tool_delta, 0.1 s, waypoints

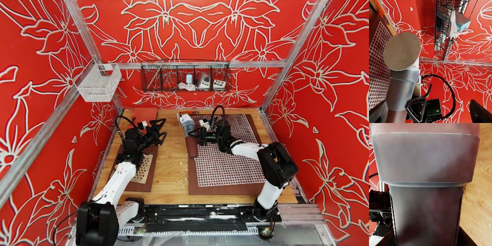R 28 683 482, -97 16 16, 18 98 11, 55. L -110 598 480, 65 10 76, 4 -99 9, 94. Camera 872, -1 76 65, 100 1 0

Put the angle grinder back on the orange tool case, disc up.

R536490478519511508459 L475464554495486502501
